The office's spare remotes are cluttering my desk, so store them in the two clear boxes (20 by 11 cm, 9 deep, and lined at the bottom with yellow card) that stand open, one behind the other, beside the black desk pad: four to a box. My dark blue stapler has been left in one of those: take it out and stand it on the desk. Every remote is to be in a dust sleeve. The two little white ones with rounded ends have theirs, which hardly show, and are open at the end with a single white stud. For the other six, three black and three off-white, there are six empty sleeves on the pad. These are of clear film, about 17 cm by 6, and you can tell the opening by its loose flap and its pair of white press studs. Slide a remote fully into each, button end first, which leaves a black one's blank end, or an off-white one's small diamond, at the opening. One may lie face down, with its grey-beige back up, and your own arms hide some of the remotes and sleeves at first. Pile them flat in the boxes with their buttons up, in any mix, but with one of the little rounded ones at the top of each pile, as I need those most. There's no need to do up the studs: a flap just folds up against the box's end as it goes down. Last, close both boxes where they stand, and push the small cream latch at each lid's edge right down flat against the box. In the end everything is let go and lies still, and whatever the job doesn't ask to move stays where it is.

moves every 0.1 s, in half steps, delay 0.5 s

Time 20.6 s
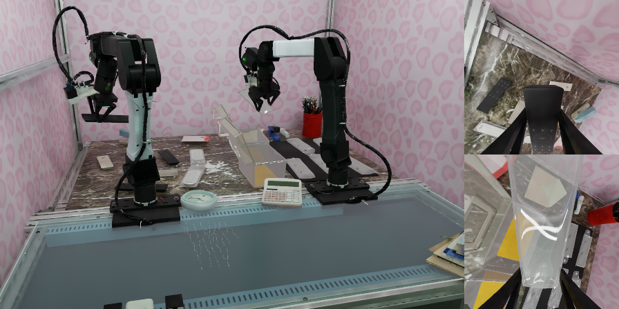C519 R525575619500584555580468550054 L391571560462591514452467581044

R399454414558508566490 L559356599517556567490
R434474431540508553490 L570352591523550564490
R464484451527506540490 L579346585527546563490
R485482478518508530490 L588346571531540559490
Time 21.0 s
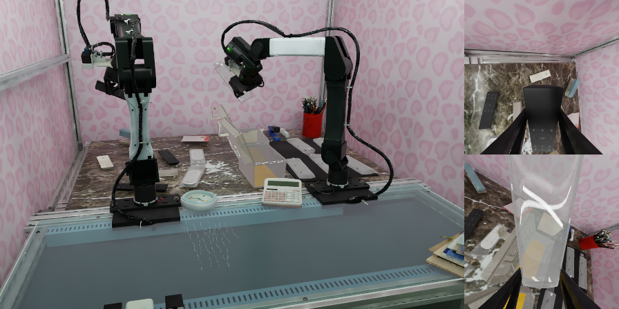C519 R503564606482559579579461548054 L400551575448577536500458591044

R496488490512508521490 L593346563533536557490
R500478497510508519490 L602348549536532552490
R500474500508508517490 L607350536537528547490
R503476506507508516490 L613354519537524542490
